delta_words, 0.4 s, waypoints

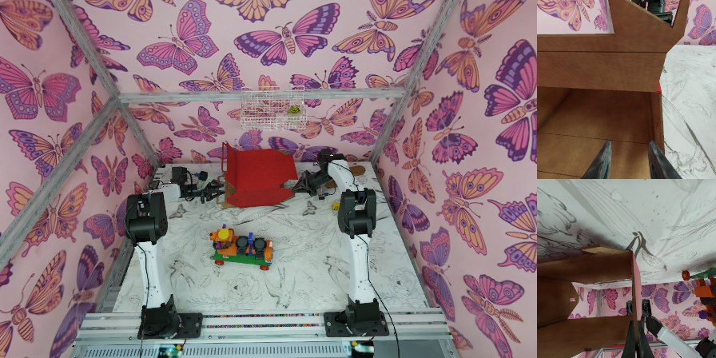R 104 801 592, -76 64 -2, -5 -9 -100, 2. L -213 799 602, 96 18 21, 20 4 -98, 34. Camera 906, -1 77 63, 100 1 0

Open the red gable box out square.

R right 0 close 2 L right 3 down 15 near 21 tipnear 1 cw 4 close 1
